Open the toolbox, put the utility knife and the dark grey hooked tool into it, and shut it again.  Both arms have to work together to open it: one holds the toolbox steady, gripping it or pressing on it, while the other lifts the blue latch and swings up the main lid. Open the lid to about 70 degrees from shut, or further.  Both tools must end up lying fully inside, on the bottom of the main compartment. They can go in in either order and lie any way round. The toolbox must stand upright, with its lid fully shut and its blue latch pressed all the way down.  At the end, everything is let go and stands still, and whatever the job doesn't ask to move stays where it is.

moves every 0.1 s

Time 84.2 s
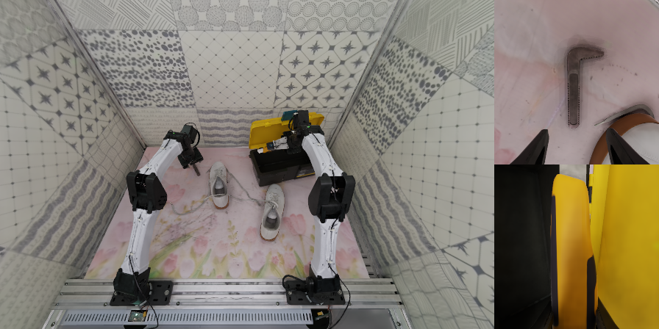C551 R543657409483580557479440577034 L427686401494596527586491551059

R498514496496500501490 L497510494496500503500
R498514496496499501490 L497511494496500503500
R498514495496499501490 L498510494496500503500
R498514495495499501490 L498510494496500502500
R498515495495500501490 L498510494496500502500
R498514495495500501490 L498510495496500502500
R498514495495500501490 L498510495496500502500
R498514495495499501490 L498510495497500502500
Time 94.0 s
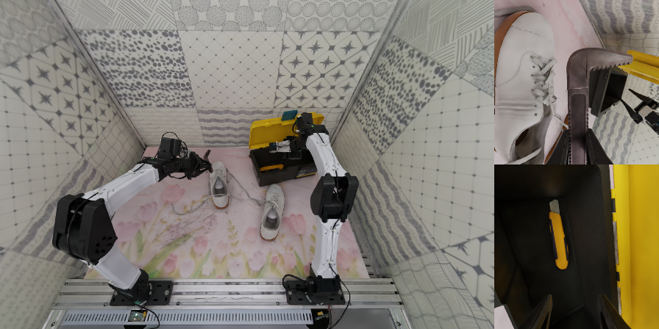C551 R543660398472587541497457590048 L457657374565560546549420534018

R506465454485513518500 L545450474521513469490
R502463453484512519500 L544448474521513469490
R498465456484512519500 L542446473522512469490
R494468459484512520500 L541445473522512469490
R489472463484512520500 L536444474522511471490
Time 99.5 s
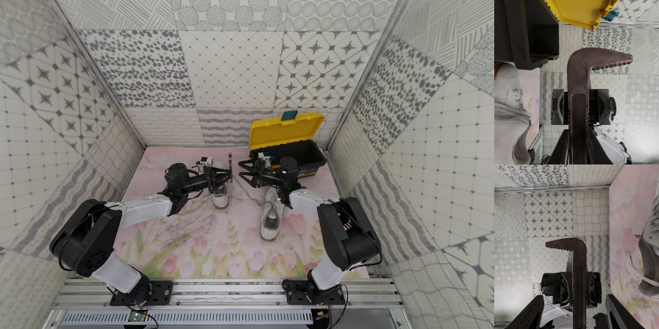C551 R490643361405503530502600495065 L482644355593504536503400505018

R501495505504504500500 L499491499
R501496504503504500500 L499492499
R501496504503503500500 L499492498
R501496503503503500500 L499492499
R501496503503503500500 L499492499
R501496503503503500500 L499492498
R501496503503503500500 L499492499
R501496503503502500500 L499492499
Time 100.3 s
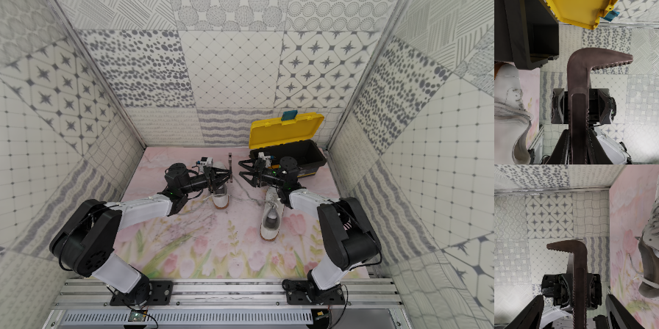C551 R490643361405503532502600495065 L482644355593504536503400505018

R501496503503502500500 L499492499
R501496502503502500500 L499492499
R501496502503502500500 L499492498
R494497504503499501500 L499496500501500499490
R488498505503496501500 L499501501499500500490
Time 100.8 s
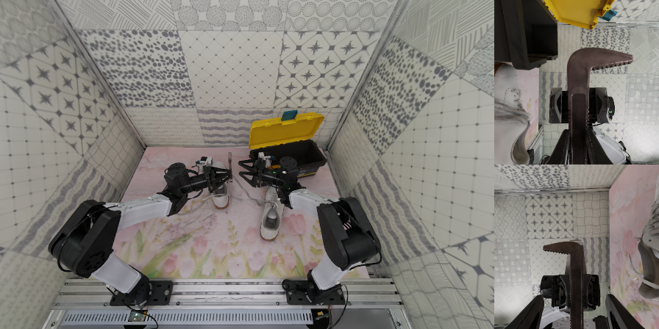C551 R490644362405503532502600495065 L482643355593504536503400504018

R479500508503491501500 L499503501
R474496510503488501500 L500503501
R473492508504486502500 L500503501
R474493505503486502500 L500503501
R480496502502488501500 L499503502
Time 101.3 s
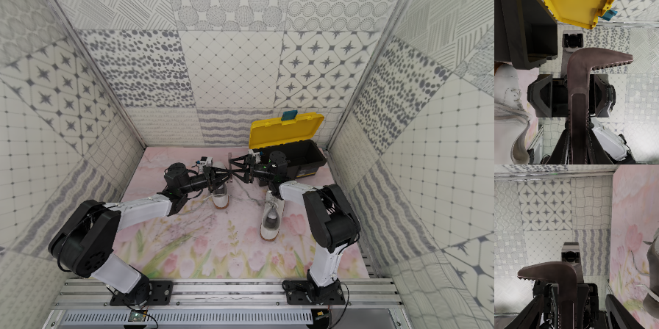C551 R479646366402502517501600496065 L482643355593504536503400504018

R484497500501490501500 L499503502
R491495499501494501484 L500503501
R495494499501496501484 L500503501
R497494499501498500491 L500503501
R498494500 L500503502
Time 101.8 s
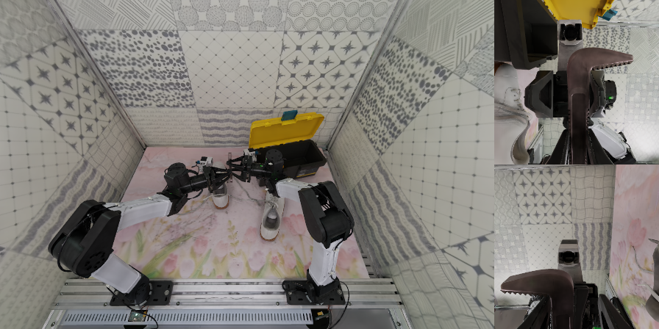C551 R478646366401502513501600495049 L482643355593504536503400504018

R498494501 L500503501
R498493501 L500503501
R498493501502499501460 L500503501
R498493501502499501460 L500503502
R498494500502499501471 L500501502
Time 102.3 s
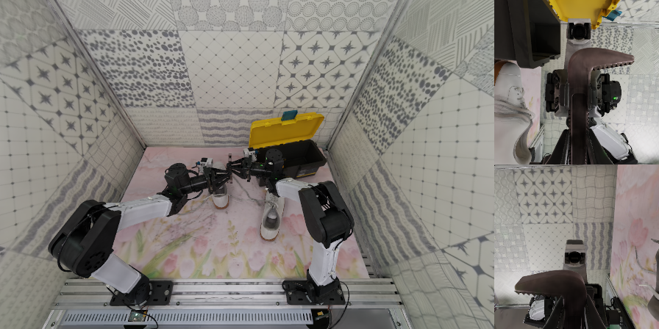C551 R477645366401501513501600496018 L482644355593505536504400506018

R499497500501499500483 L500497502
R499497500501499500483 L500497502
R499497500501499500483 L500497502
R499497501 L500497502
R499497500 L500497502
R499497500 L501497502501500499531
R499497500 L501497501501500499531
R499497501 L501498501501500499524
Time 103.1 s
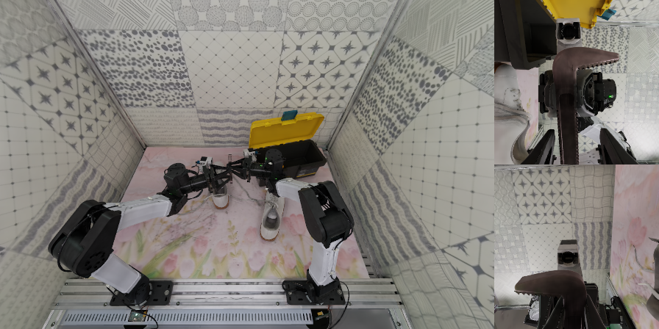C551 R477646366401502513502600494018 L482642355593503536502400502047

R499495501 L501504502
R499493501503500501490 L500507502497500501500
R499492501503500501490 L500507502496500502500
R499492501503500501490 L494507499496500502500
R499492501503500501490 L488507496496500502500
R504492499503502501490 L474507491496500502500
R508493498503505501490 L462507486496499502500
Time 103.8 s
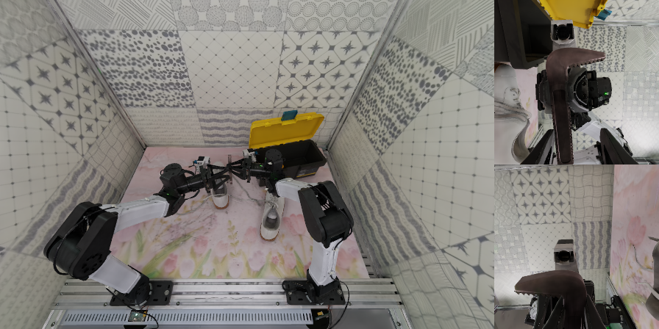C551 R477647365401503512502600493018 L475641353593501537501400501047

R509493498503505501490 L467507486496500502500
R522490494505512500490 L469510484496501502500
R534481492508518501490 L470514483495502502500
R543476494515516497490 L468516484494501502500
R545472503522512493490 L471513485494501502500
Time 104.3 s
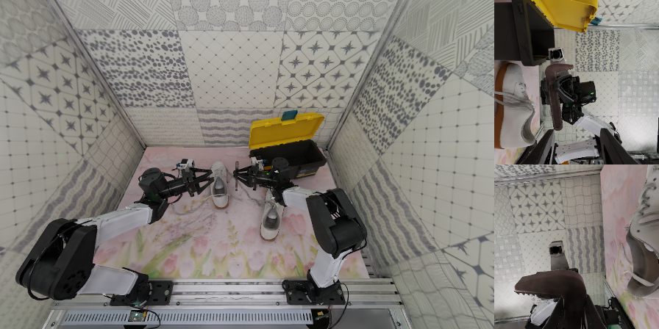C551 R486650361403507523505600491018 L463639349592500538501400500047

R539476511526504488490 L481512487495502502500
R532487509524498484490 L486514489494502502500
R526492507522493482490 L493517492493502502500
R524492503522490481490 L496518495492501502500
R524494500521489481490 L498517496493501502500
